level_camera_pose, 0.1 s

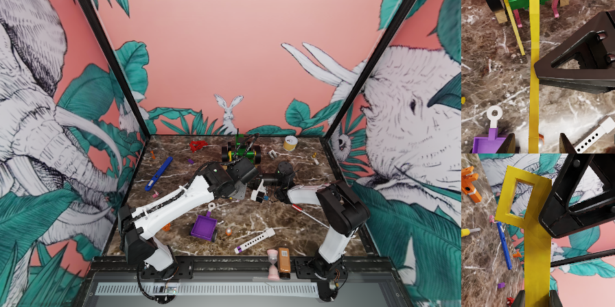R 47 674 414, -100 -4 -2, 3 -97 25, 18. L 22 644 355, 13 88 46, 97 -2 -23, 35. Camera 880, 1 77 63, 100 -2 0
R512668353400496498503403525018 L505661339513588546597498477035

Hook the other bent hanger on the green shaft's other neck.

R512668353400496498503403525000 L506662341514587547597497477035
